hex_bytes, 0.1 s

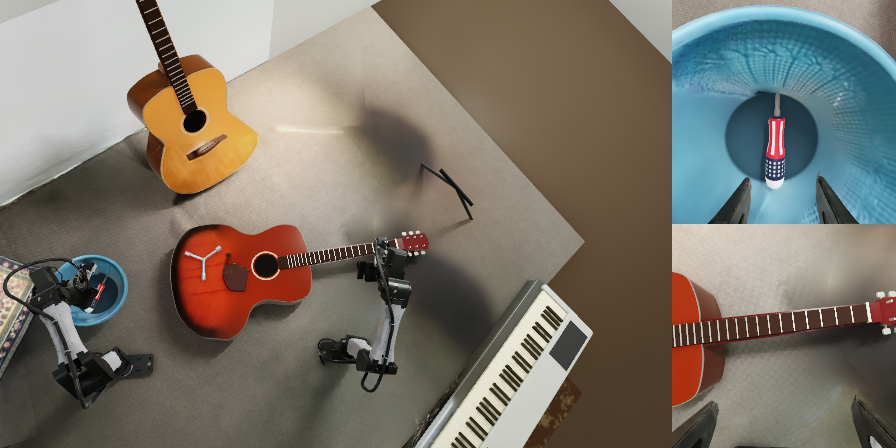R 420 1348 298, -4 87 49, 100 0 8, 92. L -506 1535 206, 15 94 30, 95 -6 -30, 45. Camera 1664, 20 93 30, 98 -21 0

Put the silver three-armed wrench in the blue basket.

80080080080080080000086E86479C7EE7F0827804
